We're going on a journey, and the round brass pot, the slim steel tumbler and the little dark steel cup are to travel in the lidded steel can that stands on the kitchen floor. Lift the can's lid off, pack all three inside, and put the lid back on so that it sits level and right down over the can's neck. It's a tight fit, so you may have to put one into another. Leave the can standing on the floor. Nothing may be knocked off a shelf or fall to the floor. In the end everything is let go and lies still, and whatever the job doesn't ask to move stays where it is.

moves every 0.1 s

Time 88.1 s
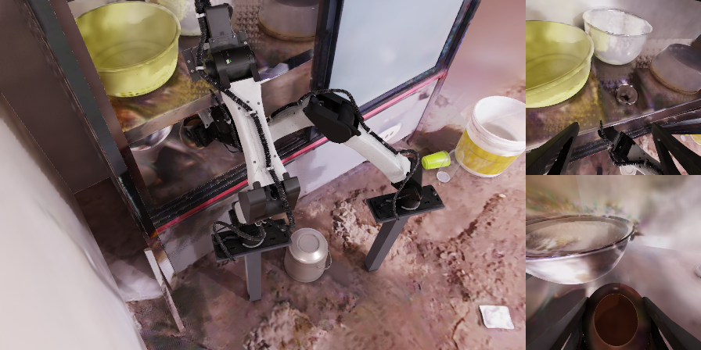C554 R442723471424528559561499579069 L471640446481551584594485531094

R501498501500501500460
R501498501500501500460
R501498501500501500460
R501498500
R501498500
R501498500
hold
R500498500
R500498500
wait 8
R499490501500500501490
R498482501501500504490
R497468501502501507490
R496453502503501511490
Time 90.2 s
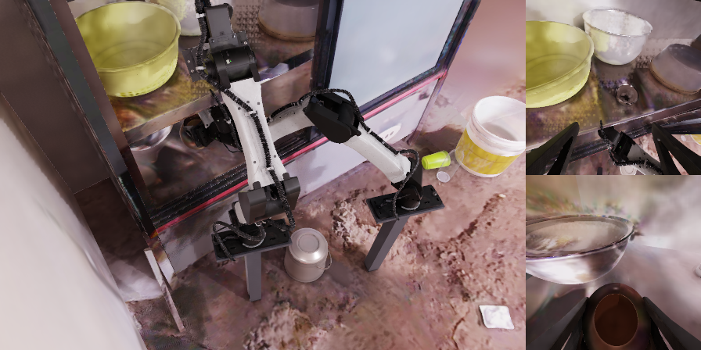C554 R443723471424528559561499579069 L471640446481551584594485531094

R498439500504501515490
R499424498505501520490
R498426498505501520490
R498429499506501520490
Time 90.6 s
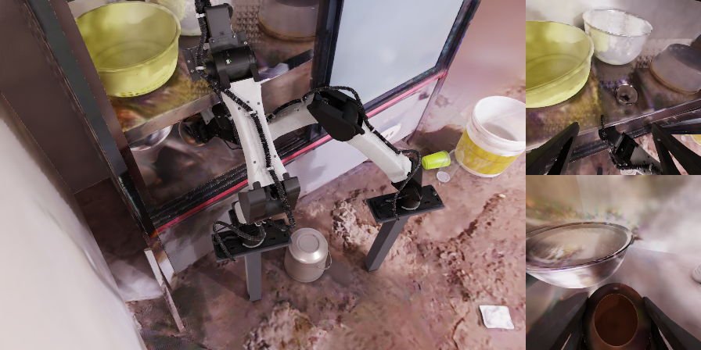C554 R443717470423526559561500579069 L471640446481551584594486531094

R505438494505502520490
R514442488505502519490
R521443483505502519490
R522442481505502519490
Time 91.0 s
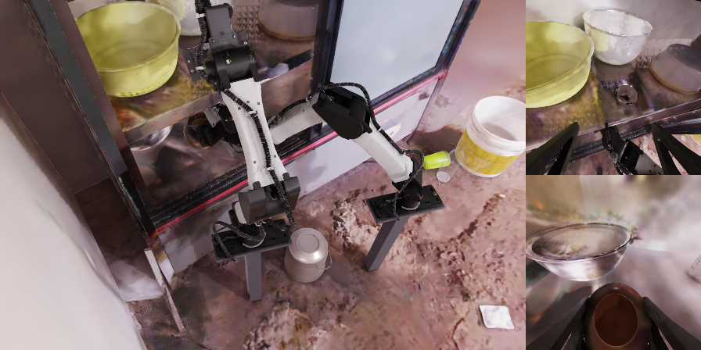C554 R449716465423525558560500580069 L471640446481551584594486531094

R524443481504503519490
R526445481504503519490
R528449480503503517490
R528452479503502516490
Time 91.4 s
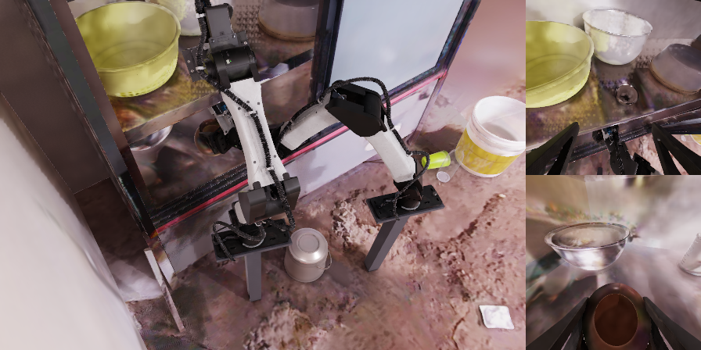C554 R458715456422525558560500580069 L471640446481551584594486531094

R529445480503501517490
R529439481503500518490
R521440488503501518490
R517433492504497519490
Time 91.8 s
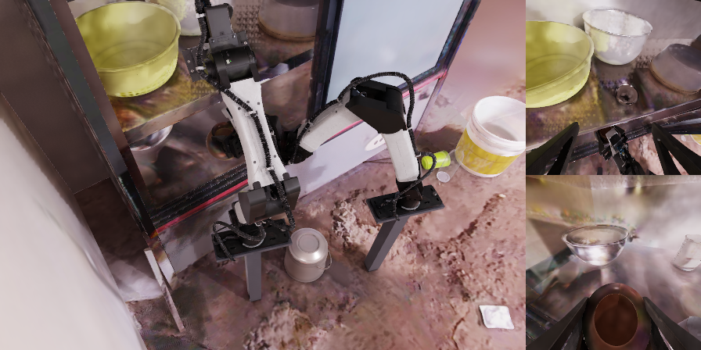C554 R468708449421523556558501581069 L471640446481551584594486531094

R516430494505493520490
R515435494506491518490
R514431492508489519490
R516429495509488519490
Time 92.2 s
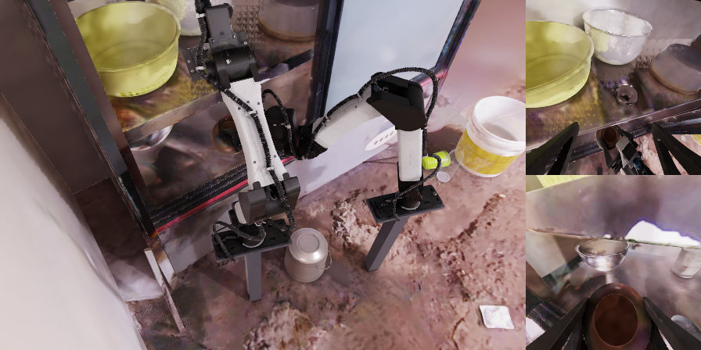C554 R474698446415517551552504585069 L471640446481551584594486531094

R519432496510488518490
R522433491511485519490
R524434485513482519490
R518444485512485517490
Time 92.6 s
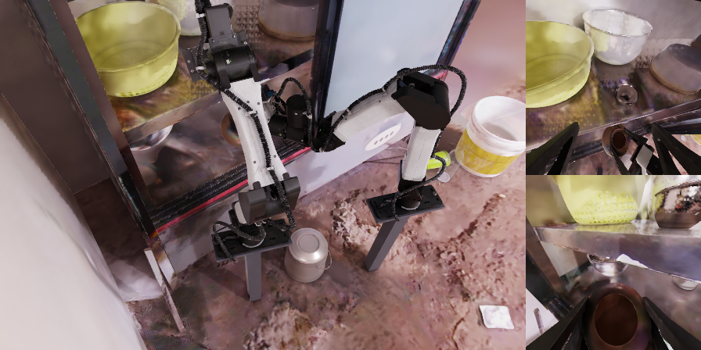C554 R482689444409510541541503591069 L471640446481551584594486531094

R519451481513483516490
R521458477514481515490
R526473474514479512490 L507514498497499498486
R526480472514479511490 L514527496495498496486
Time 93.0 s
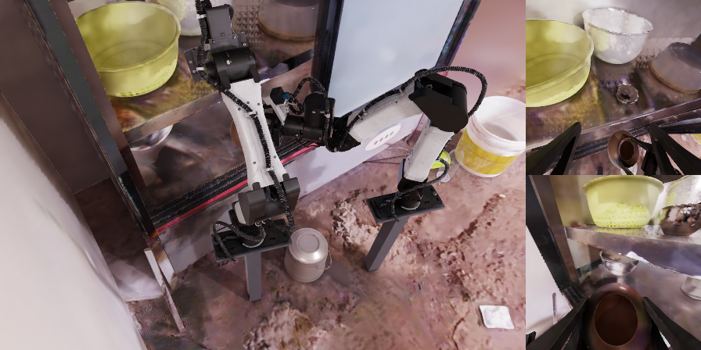C554 R490688438404507526526498597069 L472642446481553583594486530084

R517477476513482512490 L514528496495497496492
R514484477512483511490 L512524495496495496500
R514488479511484510490 L511521495498494496500
R516494480511484509490 L513523495498495495500
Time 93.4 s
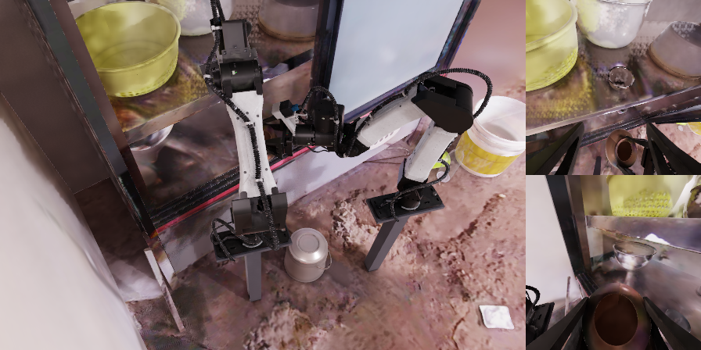C554 R495696432401511511510495599069 L479651444484558580595485529080

R515499482510485508490 L513524495499495495500
R513501483509485507490 L511523496500495495500
R512505484508486506490 L512524497500495495500
R506498489508489507490 L506515499500494496500
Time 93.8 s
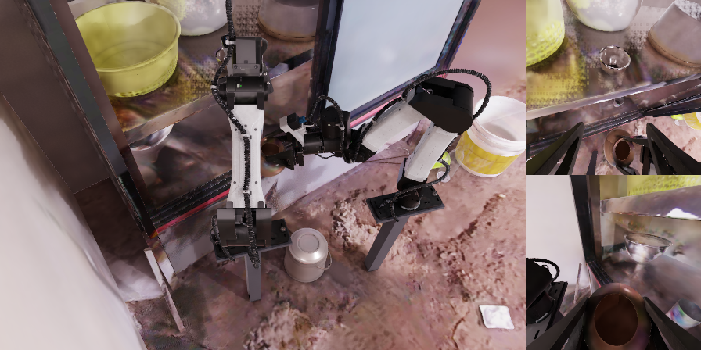C554 R501705427401516499498493600069 L485660441487561578594483529080

R507504491507490506490 L506515502501494497500
R508510492506489504490 L507518505501494497500
R512519492506488502490 L512526504500496497500
R508510494506490504490 L506516504500495498500
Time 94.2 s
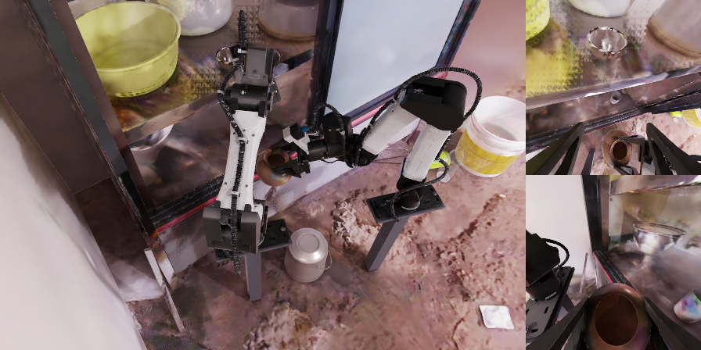C554 R505715425403523492490495599069 L490667442488563577594482529080

R509509494506490504490 L507516508501494499500
R510510496507489505490 L509519513501493499500
R514518497506488503490 L514530516499494500500
R510511497506490504490 L507521513499494500500
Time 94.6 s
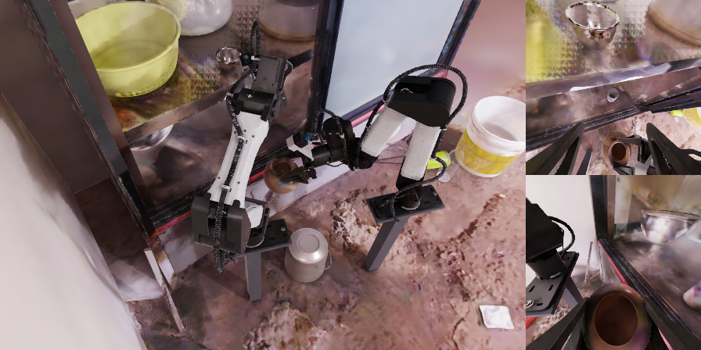C554 R510724424406530486484496599069 L494674444488563577594483529080

R510510498506490504490 L506521516500492501500
R510509501506489505490 L508525519500492503500
R514518505505489503490 L514536522498493505500
R511514502505491504490 L508528517498493504500
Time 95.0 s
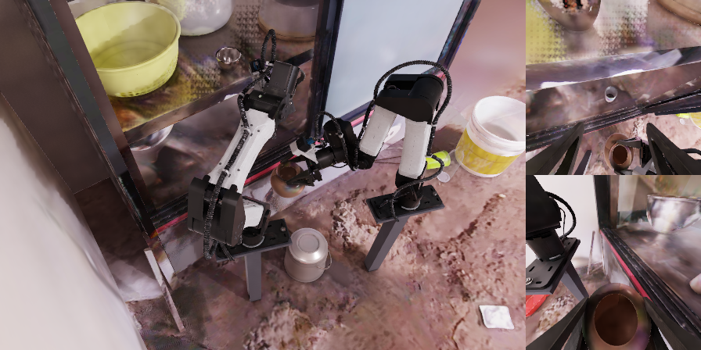C554 R515732427408535482480497598069 L499683448484565574594487531080

R511512502505490505490 L506526517501491505500
R510511505505490506490 L506527516503490506500
R512513510505491506490 L509531516503490508500
R512516512505491506490 L506538516502489510500
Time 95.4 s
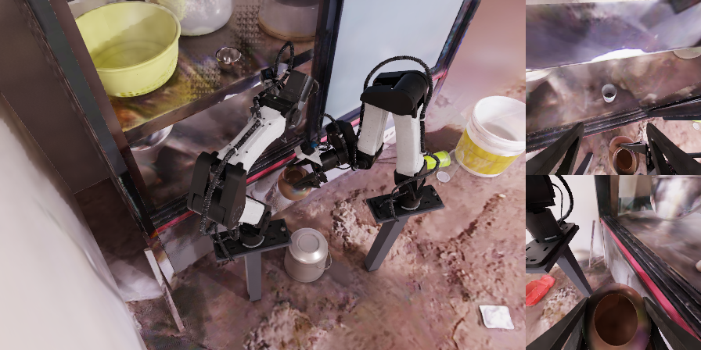C554 R520741430410539479477500597069 L503694453477565573594494535080

R510515513505490508490 L503538515504488511500
R507511513505491509490 L500533513505488510500
R509512514505492509490 L496533513506487510500
R512514514504492509490 L492534513507485510500
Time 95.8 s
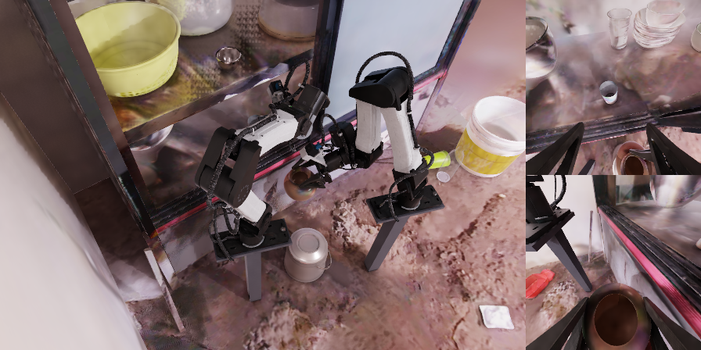C554 R525749435411540478476501597069 L505706456465561571591503541080

R512513510503492509490 L490529511506487508500
R514516509501493509490 L484529511505486506500
R517518506499493508490 L478528513506484504500
R517517505499494508490 L477527512504485504500
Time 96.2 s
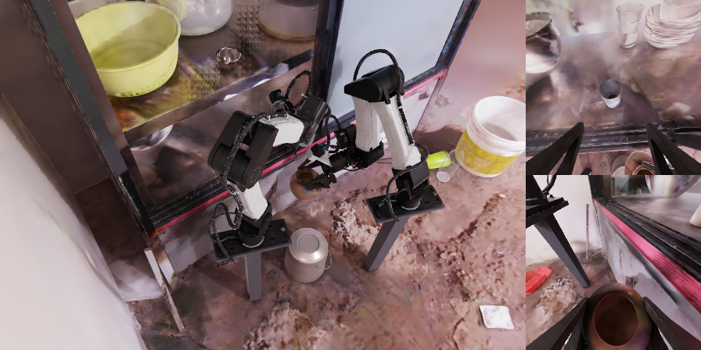C554 R530757441410539479478502597069 L502716460456557569586506550080

R519519505497495508490 L484514509504489502500
R522523501494496507490 L495497506506494499500
R521522498493496506490 L500490505506497498500
R523524498492498507490 L498492502504497499500
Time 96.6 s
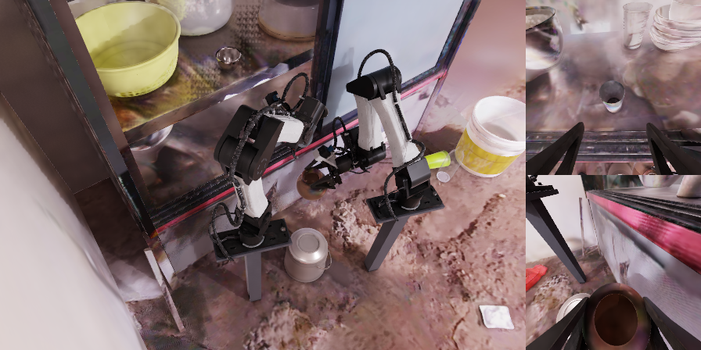C554 R537766447409538482481503598069 L501718462454555569584503554080

R523524499492499508490 L497494501503497500500
R522523498492499508490 L497494500502497500500
R522524499493501508490 L497495499502497501500
R521523499493501509490 L496495499502497501500
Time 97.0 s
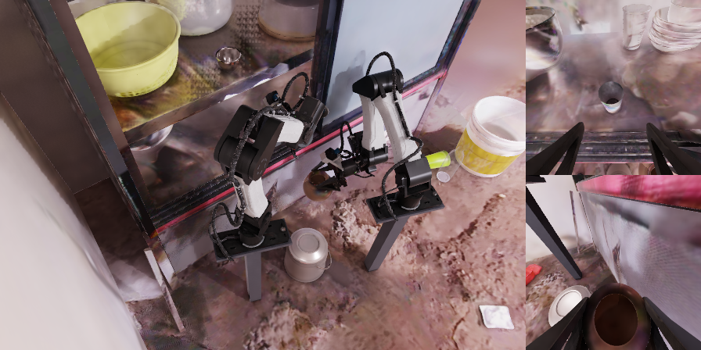C554 R543775452408537486487505599069 L502718462454555570584502554080

R521525498492502509490 L496495499502497501500
R522525498493503509490 L495495499501497501500
R522525497494504510490 L495495499501497501500
R521525495494505510490 L496495499501497501500
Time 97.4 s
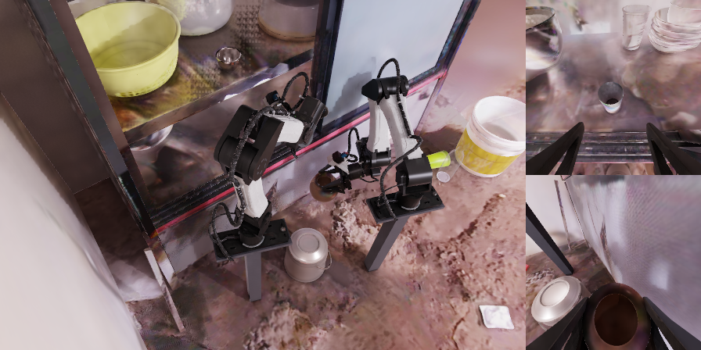C554 R551787459407537494496505600069 L502718462454555570584502554080

R521525494495505511490 L496495499501497501500
R520525495496506511490 L496495499501497501500
R519523493496506512490 L496495499501497501500
R519524491497506512490 L496495499501497501500
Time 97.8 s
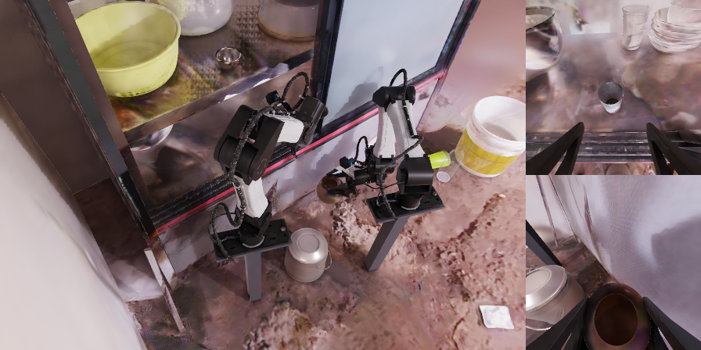C554 R559798464407536504505502600069 L502718462454555570584502554080

R519525489497507512490 L496495499501497501500
R517522487498507512490 L496495499
R517523484498507512490 L497496499
R516524482498507512490 L498496499
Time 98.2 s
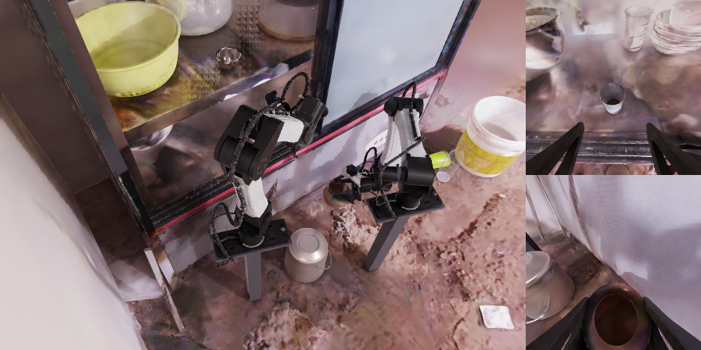C554 R567810467408535514514498599069 L501717462453554569583502556080

R513521482499507512490 L499497499
R508522479498506513490 L499498499
R503523477497505513490 L499498500
R498514477497503513490 L499498500
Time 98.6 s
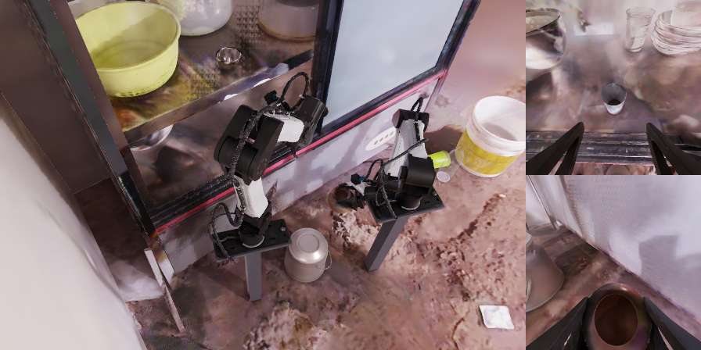C554 R572821467409535522521494598069 L501717462452554569583502556080

R495507477495502513490
R492504478494500513490
R492506481495500513490
R492507479494501513490
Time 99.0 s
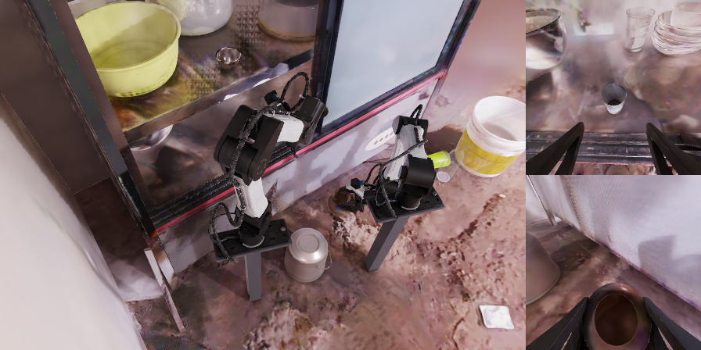C554 R573827467409534522521493597069 L501717462452554569583502556080

R491507476494501513490
R491505475494501513490
R491502477494501513490
R493499480494501510490
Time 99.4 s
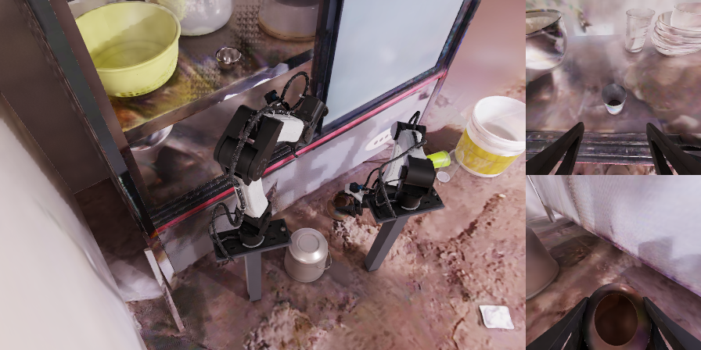C554 R573832466409534522521493598069 L501717462452554569583502556080

R494499481493500508490
R494500481493500505490
R495503481493499503490
R495504481493499501490
